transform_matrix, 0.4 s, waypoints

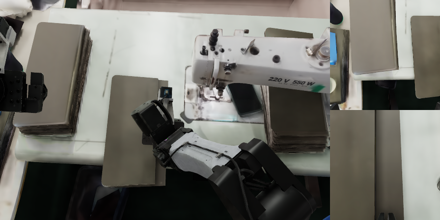R 343 15 16, 59 10 -80, 3 -99 -11, 5. L 275 274 311, 46 1 -89, -1 -100 -1, 95. Camera 15 -14 822, 42 2 -91, 6 -100 0
right matrix: 0.807 0.028 0.590 0.343 -0.042 -0.994 0.105 0.015 0.589 -0.109 -0.801 0.016; gripper: 0.005
left matrix: 0.890 -0.005 0.456 0.275 -0.011 -1.000 0.009 0.274 0.456 -0.013 -0.890 0.311; gripper: 0.095

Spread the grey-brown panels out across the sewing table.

right matrix: 0.826 0.025 0.563 0.337 -0.054 -0.991 0.124 0.019 0.561 -0.133 -0.817 0.012; gripper: 0.014
left matrix: 0.890 -0.007 0.456 0.275 -0.012 -1.000 0.009 0.274 0.456 -0.013 -0.890 0.311
